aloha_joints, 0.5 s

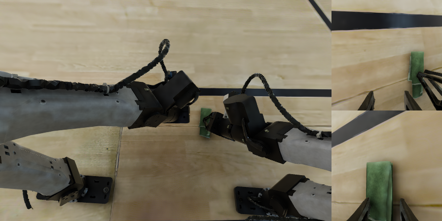R joints 36 74 20 1 4 47, 237 -122 23, 53 30 -80, -10 -91 -41, 42. L joints -54 88 49 -17 -10 -51, 239 -4 78, 45 -34 -83, -9 -94 34, 41. Camera -25 42 562, 48 -1 -88, 6 -100 4
[-0.951, 1.542, 0.851, -0.305, -0.173, -0.894, 0.44, 0.626, 1.288, 0.348, 0.015, 0.066, 0.824, 0.45]

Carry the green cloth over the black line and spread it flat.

[-0.951, 1.542, 0.851, -0.305, -0.173, -0.894, 0.43, 0.630, 1.281, 0.359, -0.008, 0.075, 0.825, 0.05]
